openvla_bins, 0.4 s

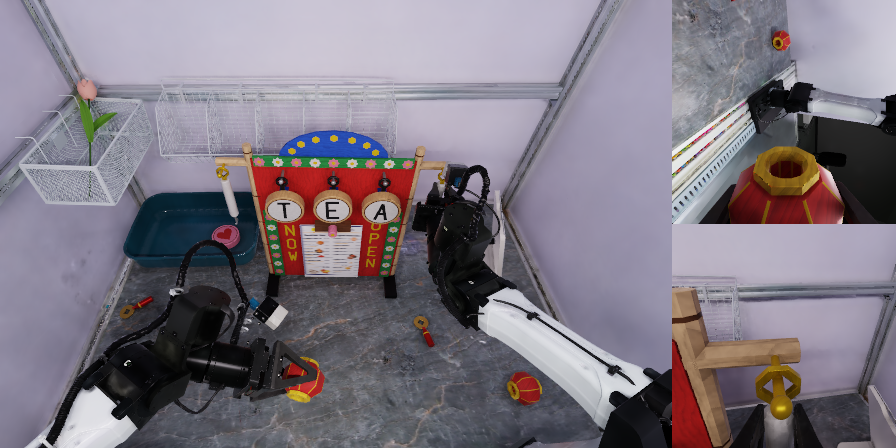R 205 -69 691, 14 -74 66, 99 12 -8, 17. L -55 240 547, 90 31 31, 43 -53 -73, 60. Camera 817, 2 -67 -75

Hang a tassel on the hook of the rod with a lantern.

128 129 129 126 128 128 110 128 128 128 128 128 128 131
